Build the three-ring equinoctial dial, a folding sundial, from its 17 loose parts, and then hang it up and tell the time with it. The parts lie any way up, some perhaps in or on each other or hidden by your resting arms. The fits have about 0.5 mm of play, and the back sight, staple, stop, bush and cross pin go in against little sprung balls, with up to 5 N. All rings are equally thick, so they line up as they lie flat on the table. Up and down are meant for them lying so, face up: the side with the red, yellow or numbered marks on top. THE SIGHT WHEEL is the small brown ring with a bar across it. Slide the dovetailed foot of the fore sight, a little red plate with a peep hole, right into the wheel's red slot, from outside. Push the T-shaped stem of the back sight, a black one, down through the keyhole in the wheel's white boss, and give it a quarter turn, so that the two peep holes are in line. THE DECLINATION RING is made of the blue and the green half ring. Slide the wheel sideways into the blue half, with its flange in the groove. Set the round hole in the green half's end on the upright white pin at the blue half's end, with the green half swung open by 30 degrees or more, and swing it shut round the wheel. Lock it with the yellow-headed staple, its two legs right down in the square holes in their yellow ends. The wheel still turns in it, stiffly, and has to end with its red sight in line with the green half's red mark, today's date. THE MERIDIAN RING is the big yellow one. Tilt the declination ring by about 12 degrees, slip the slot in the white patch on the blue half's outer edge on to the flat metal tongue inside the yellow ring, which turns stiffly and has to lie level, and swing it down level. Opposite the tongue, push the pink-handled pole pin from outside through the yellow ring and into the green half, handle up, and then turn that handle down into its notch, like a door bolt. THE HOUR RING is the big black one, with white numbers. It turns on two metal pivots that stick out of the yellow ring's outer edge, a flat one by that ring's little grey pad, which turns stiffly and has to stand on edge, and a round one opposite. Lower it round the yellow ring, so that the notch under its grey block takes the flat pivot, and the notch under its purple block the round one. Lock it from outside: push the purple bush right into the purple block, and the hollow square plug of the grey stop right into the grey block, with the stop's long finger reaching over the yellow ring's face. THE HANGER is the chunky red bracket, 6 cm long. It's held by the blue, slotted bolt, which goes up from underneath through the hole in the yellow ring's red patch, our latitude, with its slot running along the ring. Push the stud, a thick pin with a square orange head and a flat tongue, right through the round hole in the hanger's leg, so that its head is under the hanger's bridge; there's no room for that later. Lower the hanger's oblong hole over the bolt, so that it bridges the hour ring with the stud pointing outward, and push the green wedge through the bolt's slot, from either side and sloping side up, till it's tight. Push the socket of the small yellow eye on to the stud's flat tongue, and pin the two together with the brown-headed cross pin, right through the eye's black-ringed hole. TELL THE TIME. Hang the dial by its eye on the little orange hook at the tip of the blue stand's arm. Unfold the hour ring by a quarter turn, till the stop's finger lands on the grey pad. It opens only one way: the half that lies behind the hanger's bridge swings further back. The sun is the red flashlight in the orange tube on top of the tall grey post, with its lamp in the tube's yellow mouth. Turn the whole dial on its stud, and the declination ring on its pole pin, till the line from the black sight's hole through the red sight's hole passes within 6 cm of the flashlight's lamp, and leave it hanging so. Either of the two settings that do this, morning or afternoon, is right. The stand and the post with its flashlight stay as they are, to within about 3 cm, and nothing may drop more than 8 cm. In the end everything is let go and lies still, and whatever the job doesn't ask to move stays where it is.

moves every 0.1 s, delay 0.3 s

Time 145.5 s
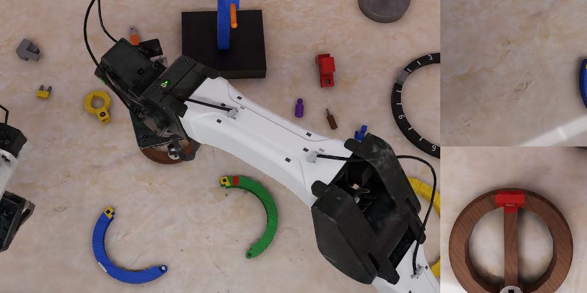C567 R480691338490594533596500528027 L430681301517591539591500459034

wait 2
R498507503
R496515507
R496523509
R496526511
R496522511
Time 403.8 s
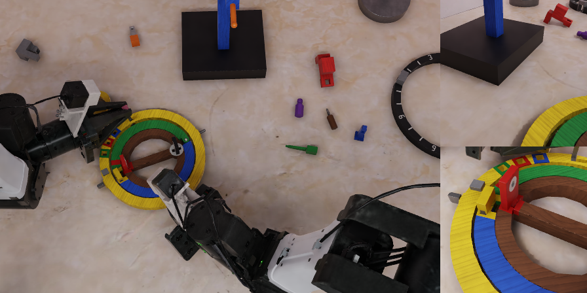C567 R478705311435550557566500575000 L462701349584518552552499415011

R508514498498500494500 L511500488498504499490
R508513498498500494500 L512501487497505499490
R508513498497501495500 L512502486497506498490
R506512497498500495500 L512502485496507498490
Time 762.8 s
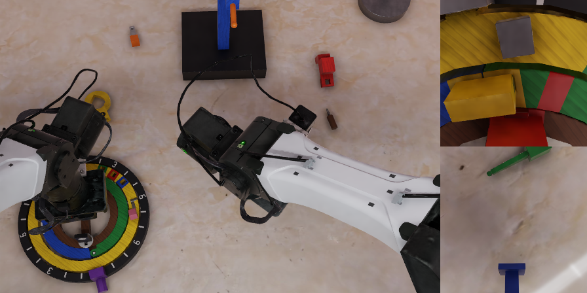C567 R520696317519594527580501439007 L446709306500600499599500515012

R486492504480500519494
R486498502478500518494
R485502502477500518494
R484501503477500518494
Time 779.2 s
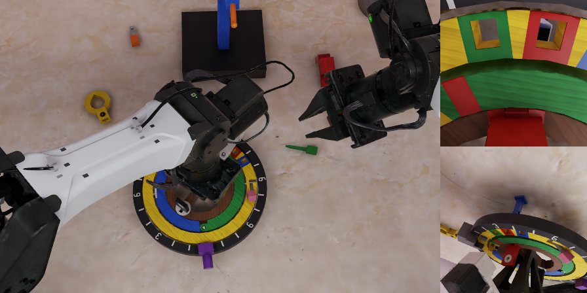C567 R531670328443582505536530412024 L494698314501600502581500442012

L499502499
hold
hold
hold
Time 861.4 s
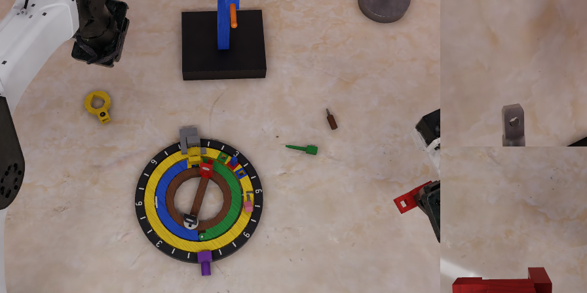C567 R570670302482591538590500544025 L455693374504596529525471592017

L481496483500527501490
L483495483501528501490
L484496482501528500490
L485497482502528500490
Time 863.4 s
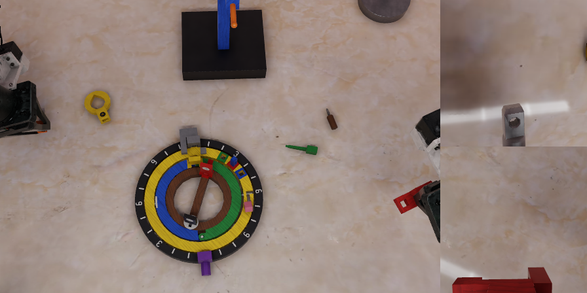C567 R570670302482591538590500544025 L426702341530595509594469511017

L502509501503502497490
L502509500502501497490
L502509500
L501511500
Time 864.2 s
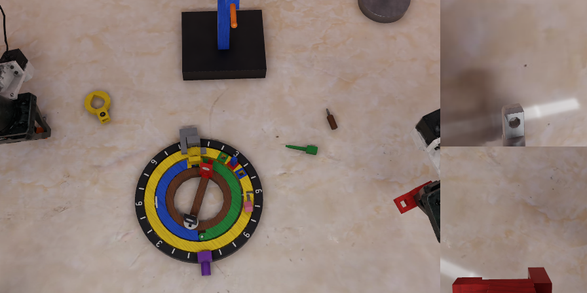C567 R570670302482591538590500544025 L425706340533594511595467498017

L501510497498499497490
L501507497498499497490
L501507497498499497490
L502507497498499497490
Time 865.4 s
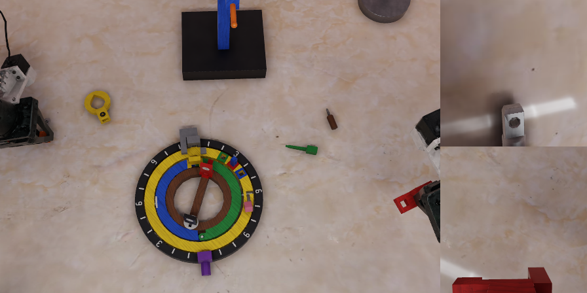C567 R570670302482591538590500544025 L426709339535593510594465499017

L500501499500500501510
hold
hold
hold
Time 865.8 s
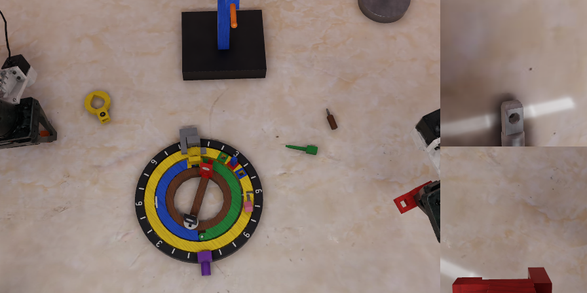C567 R570670302482591538590500544025 L426709339536593511593464499028

L496495498
L494489496499500501500
L490481497501499503500
L487473500504499504500
L490471501510499508500
L494471501515499511500
L497474497519498514500
L498478496521497515500
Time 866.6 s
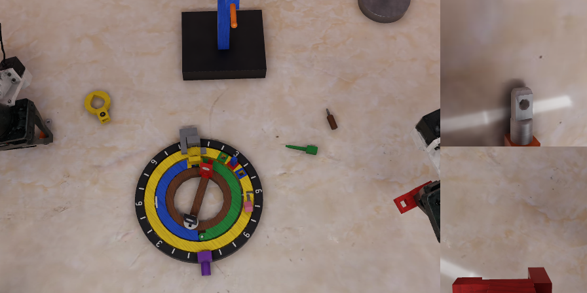C567 R570670302482591538590500544025 L424708338535593510593464502028

L499478500523496516500
L498477503525495517500
L496476506526494517500
L495475506527493517500
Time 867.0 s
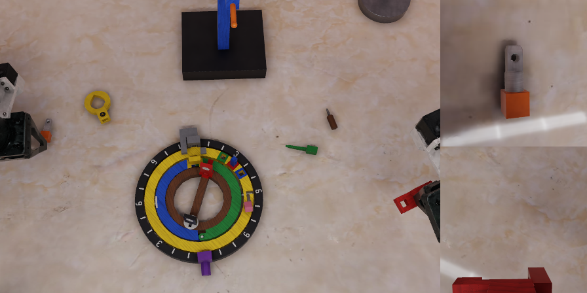C567 R570670302482591538590500544025 L425703332527594523596473499028

L495476508524493515500
L494477510521494513500
L494478511518494511500
L494480510516495509500
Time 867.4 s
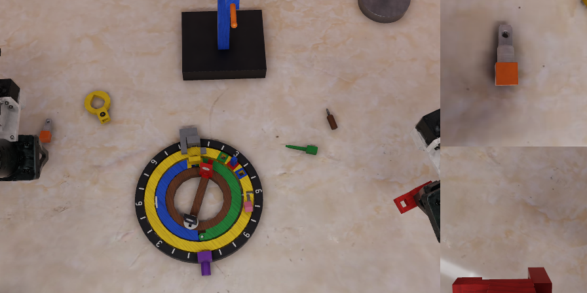C567 R570670302482591538590500544025 L426701327514590541599486497028

L496481507515496508500
L497481507515496507500
L497482508513497506500
L497482510511497505500
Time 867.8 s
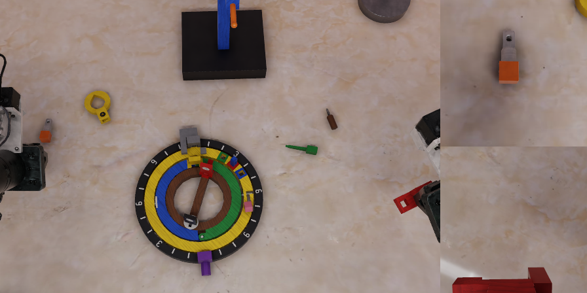C567 R570670302482591538590500544025 L426699326506586551600494498028

L496483512509497504500
L497484511508498503500
L497485510507498503500
L497485510507498503500
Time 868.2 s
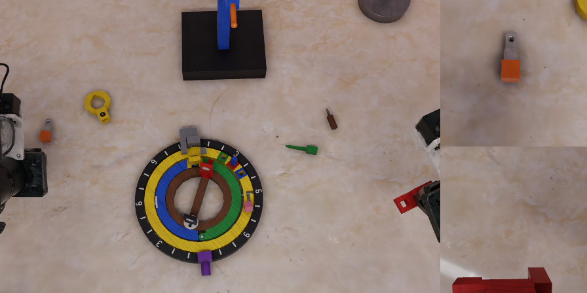C567 R570670302482591538590500544025 L426699325503583556600497499028

L498486509507498502500
L498489507505499501500
L499493505503499501500
L500497503
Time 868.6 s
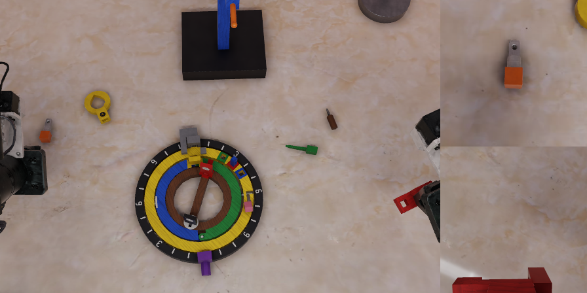C567 R570670302482591538590500544025 L426697326501581558600499500028

L500498502
L500499502
L500498502
L500498502
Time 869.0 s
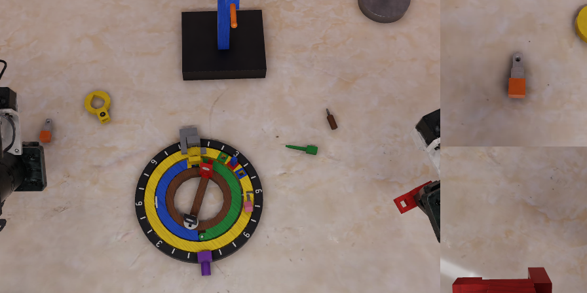C567 R570670302482591538590500544025 L425695327499579561600500501028

L500499502
hold
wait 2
L499506507500501499500
L499512513501502499500
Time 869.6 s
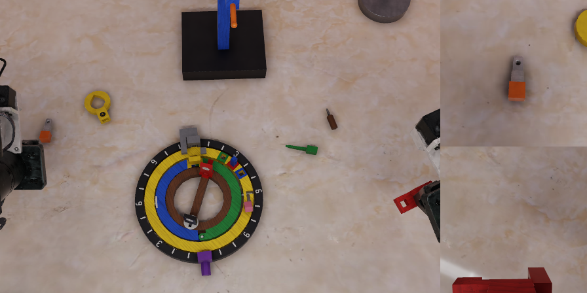C567 R570670302482591538590500544025 L426694328499579561600500501028

L499518517
L499520519501503499500
L499518518502503500500
L500515517502503500500
L500507513503503500500
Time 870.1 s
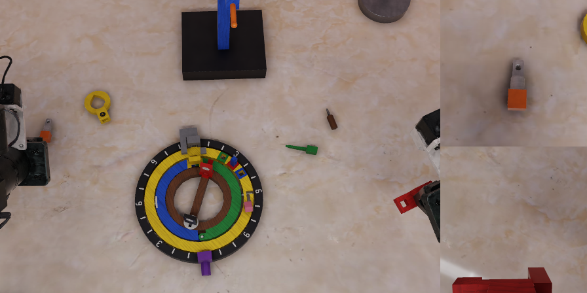C567 R570670302482591538590500544025 L425699331499580560600500501028

L500504512503502499500
L500505510503502499500
L500507509
L501509507
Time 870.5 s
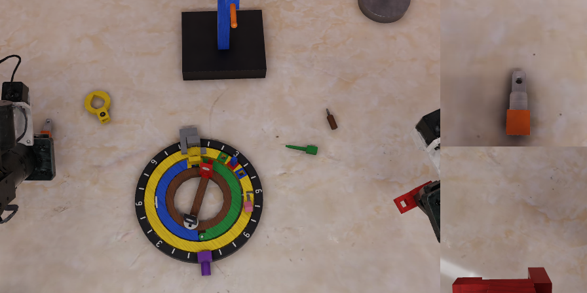C567 R570670302482591538590500544025 L425705335500580560600500500028

L501505505
L501505505
L501505505
L501506503
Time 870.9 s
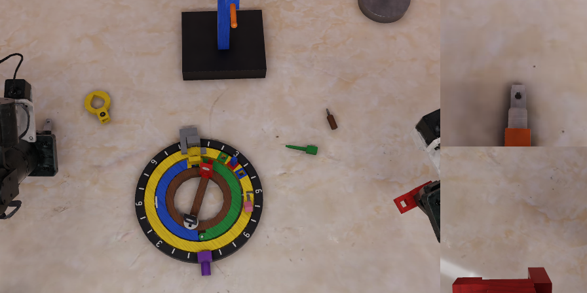C567 R570670302482591538590500544025 L425707337500579561600500500028

L501507502
L501508503
L501507502
L501505500
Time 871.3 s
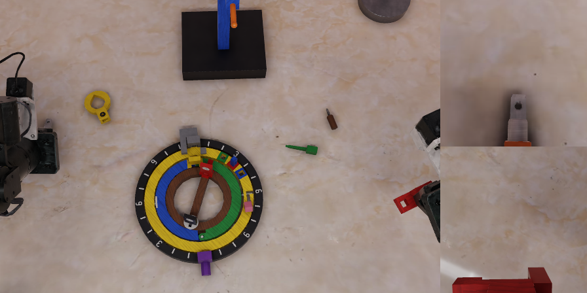C567 R570670302482591538590500544025 L425708339500579561600500500028

L501502500
hold
L501502499
L501502499
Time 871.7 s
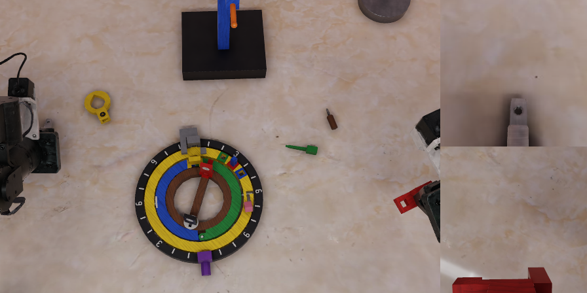C567 R570670302482591538590500544025 L425709340500579561600500500028

L501502498
L500503498
L500502498
L500502498
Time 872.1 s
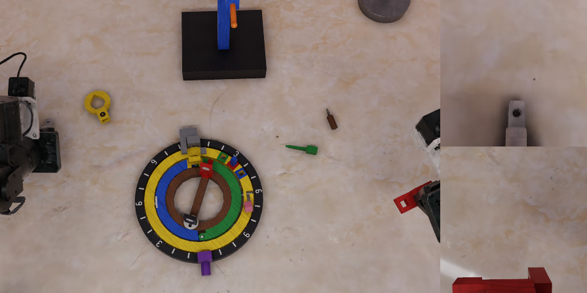C567 R570670302482591538590500544025 L426709340501579562600500499028

L500502498
L500502498
L500502498
R490499504504506501490 L500502498499500500479
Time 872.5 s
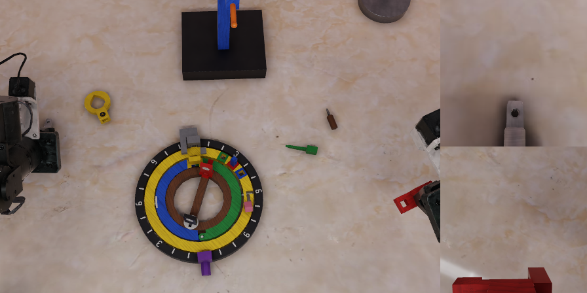C567 R570670302482591538590500544025 L426709340502579562600499498028

R481498509509512501490 L500502498499500500479
R468499509513513503490 L500502498499500500490
R465499510515515506490 L500501499499500500493
R464498512516517507490 L500501498499500500493
R477496514513516506490 L500501498499500500493
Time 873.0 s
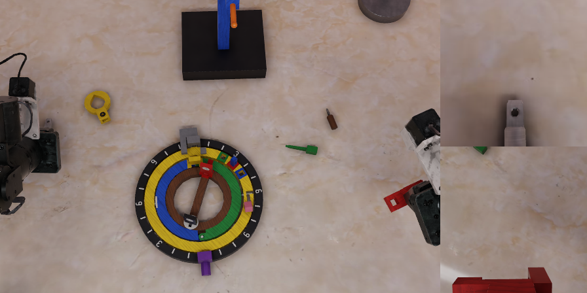C567 R566670303482590540590499543025 L426709340502579562600499498014

R476494515513516509490 L500501498
R474494515514516511490
R465496511515513512490 L500501499
R462495512516513515490 L500498497498500500490
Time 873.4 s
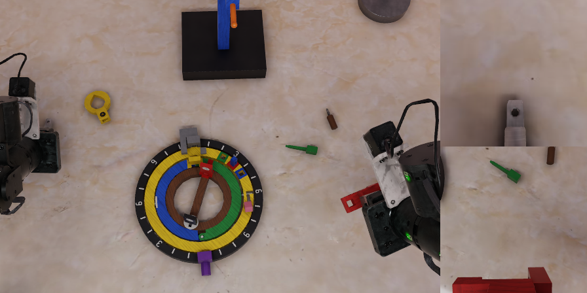C567 R552671303480583552592498538025 L426709340502579562600499498014

R461493514516515518490 L500495495497500500490
R467491515515514518490 L499494494496500500490
R465490515514514521490 L500485494497500499490
R462489514514513523490 L501476497
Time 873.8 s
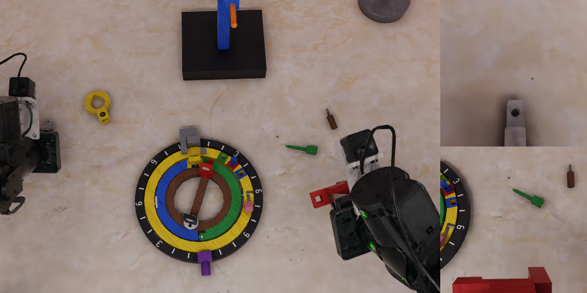C567 R540672303475575561594503534025 L426709340502579561600499498014

R469488512512511521490 L502475500
R466487511512510523490 L507473501498500495490
R463486511512510526490 L511476497495500490490
R457488509511509529490 L518475492492499485490
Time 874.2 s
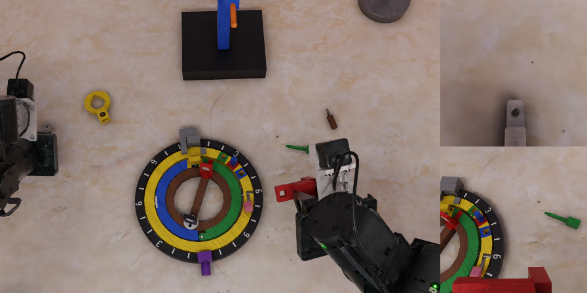C567 R528674304469565569595514528025 L426707337502582558600499498014

R456487509510508532490 L522474489490498481490
R458483510509508534490 L525474486487497479490
R458481509508507536490 L526475484485496478490
R459480507506506536490 L527475482484495478490
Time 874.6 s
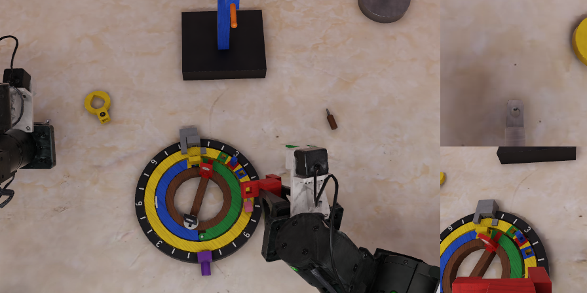C567 R516675305461554575592530526025 L429701336509585553600491498014

R460480506505505537490 L527476481483495478490
R462480505503504537490 L528475480482495478490
R463481505502503537490 L529475481482495478490
R465481504500502536490 L529477480480494479490
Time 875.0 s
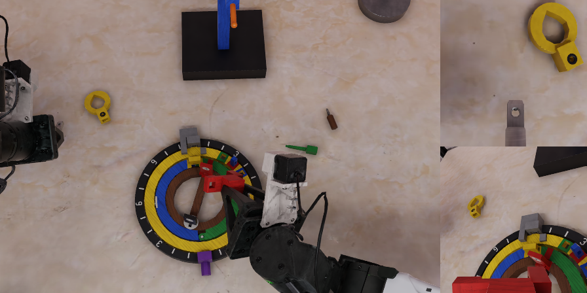C567 R503676307452540578582551525025 L435695333524588540596473503014

R465480503499501536490 L529480479479494479490
R465478502498499535490 L529481479477494480490
R464478501498498534490 L528480479477493480490
R470480500499498528490 L528479480477493481490
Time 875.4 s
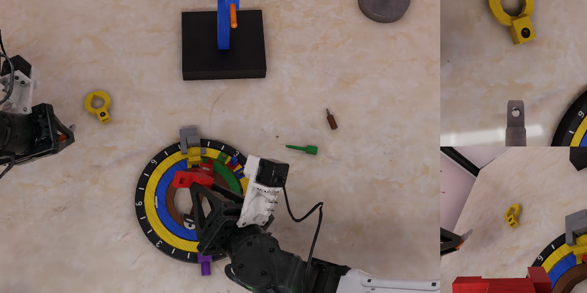C567 R493678308444527579566571523025 L442688329539588528589457513014

R476483499499498523490 L529478479477493482490
R486483498500499517490 L529478479476493482490
R492485498500499512490 L530477479476493482490
R495488498501500508490 L529477480475492483490
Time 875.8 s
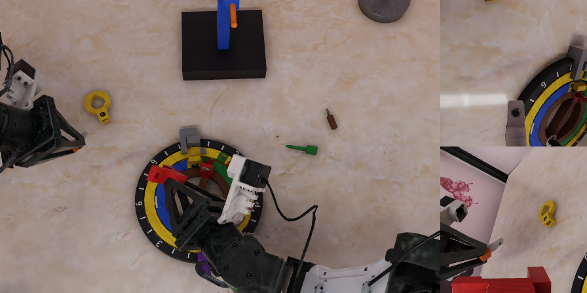C567 R483678309439515578547586521025 L448683325552584514580447529014

R496491498501500506490 L529477479475492483490
R496492499501500505490 L529476480474492484490
R497494499501500504490 L528475480474492484490
R498496499501500503490 L528475480473492485490
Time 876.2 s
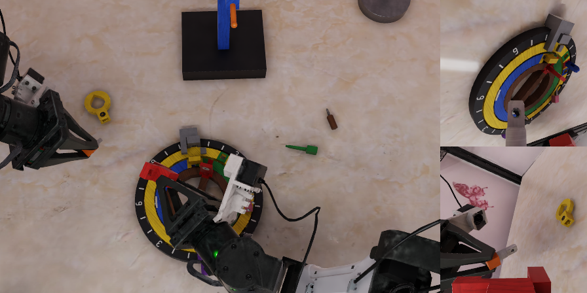C567 R481675309437510577540589521025 L455678321563578501569443545014

R499498499 L527475480473492485490
L527475480473492485490
L526474481473491486490
L524476484475492487490
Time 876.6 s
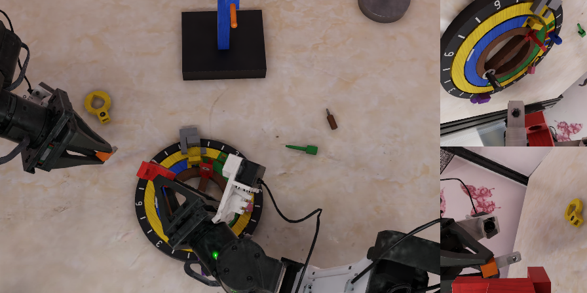C567 R480674309437507577536591522025 L461673317573568491558446561014

L523477487477493489490
L519486491482495491490
L516493493486496494490
L513497495489497495490
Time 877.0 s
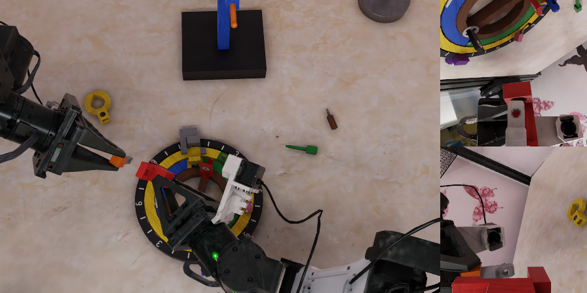C567 R480673308436506577535591522025 L467669314580558484549454574014

L511501496491498496490
L510504496492499497490
L508505495493500498490
L508505495494500498490
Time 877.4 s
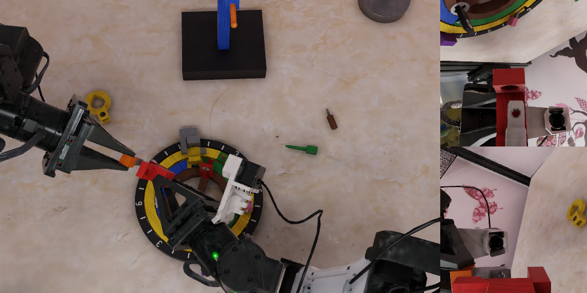C567 R480673309437506577536591522025 L470667313583552481543459580014

L508505494494500498490
L508504493494500498490
L507501493494500498490
L506499494494500498490
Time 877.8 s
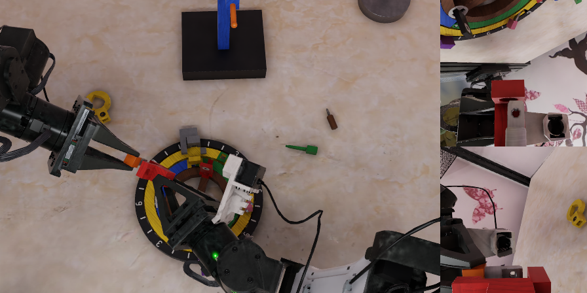C567 R480673309437506577536591522025 L471669314583552481543461581014

L506498493494500498490
L506498493494500498490
L506498493494500498490
L505498493495500498490
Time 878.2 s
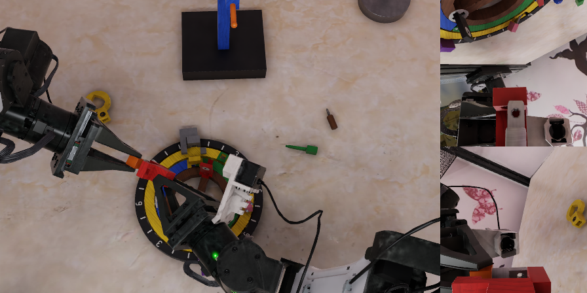C567 R480674309437506577536591522025 L472670314583552481543461581014

L505498493495500498490
L504497493495500497490
L504497493496500497490
L504497494496500498490
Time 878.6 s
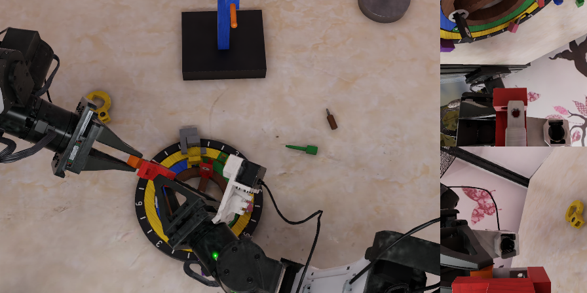C567 R481674309437506578536591522025 L472670314583552481543462582014

L504497494497500498490
R499498501 L503496494497501498490
R499498500 L503496494497501498490
R499498500 L503496494497501498490
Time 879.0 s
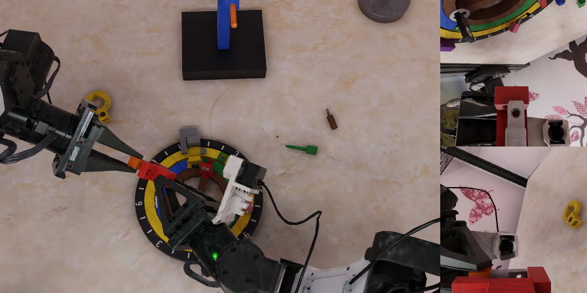C567 R481674309438507578537590521025 L472671314584551480542463583014

R499497499 L503496495497501498490
R499497500 L503496495498501498490
R499498499 L503496495498501498490
R499498500 L503496495498501498490
R499498499 L503496495497501498490
R499498499 L503496495498501498490
R498498499 L500496496497501497490
R499497500 L498497497497502497490
R499497500 L496497500497502496490
R499496500 L494496503498502496490
R498495500 L497495501499501497490
R498495500 L500495498
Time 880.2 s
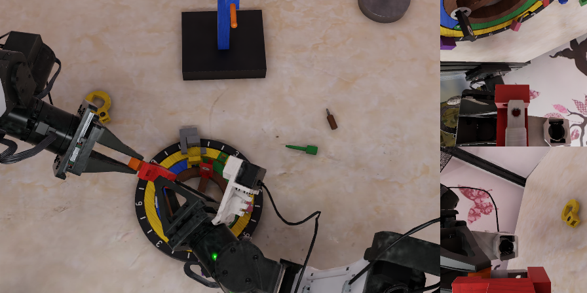C567 R481675309438508578538590521025 L472671313584550479543463583014

R498495500 L501495498
R498495500 L502495496
R499495500 L504495494501501500490
R498496499 L503495494
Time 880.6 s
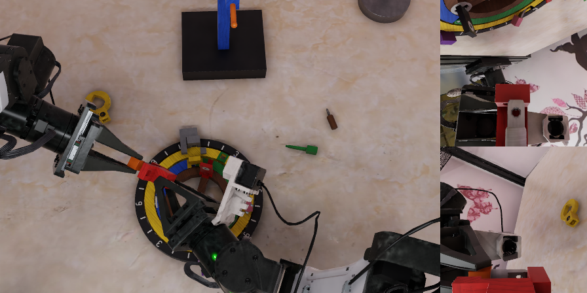C567 R481675308438508578538590521025 L472671313585547477542464583014

R498495500 L503494495
R498495500 L503494495
R498495499 L502494495
R498495499 L502494495
R498495499 L502494495
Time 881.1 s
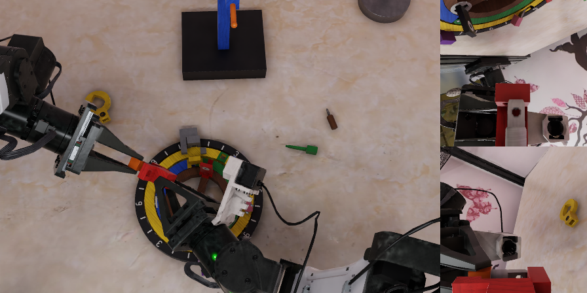C567 R481675308438508578538590521025 L473671313585547477542465583014

R498495500 L502494495
R498495500 L502494495
R498495499 L502494495
R498495499 L502494495
R498495499 L502494495
R498495500 L502494495
R498495500 L502494495
R498495499 L502495495
R498495499 L503495494501502499490
R498495499 L503495494
R498495499 L503496494
R498495499 L503496494
R498494499 L503497494500502498490
R498495499 L503497494500502498490
R498495499 L504498494500502498490
R498495499 L504498495500502498490
R498495499 L504499495500502498490
R498495499 L504499495500502498490
R498495499 L503499495
R498495499 L503499495
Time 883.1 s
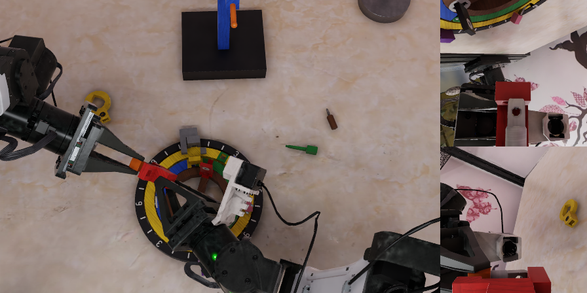C567 R481675309438508578538590521025 L473671313586546477542464583014

R498495499 L503499495
R498495499 L503499495
R498495499 L503499495
R498495499 L503499495
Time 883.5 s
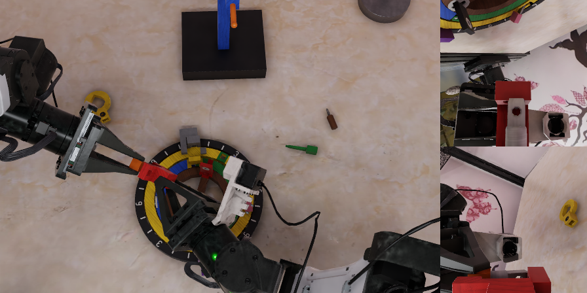C567 R481675309438508578538590521025 L473671313586545476542464583014

R498495499 L503499496
R498495499 L502500496
R498495499 L502499496
R498495499 L502500496
R498495499 L502500496
R498495499 L502500496
R498495499 L502500496
R498495499 L502500496
R498495499 L502500496
R498495500 L498502500
R498495500 L498502500
R498495500 L498503500502502502490
R498496500 L498503500
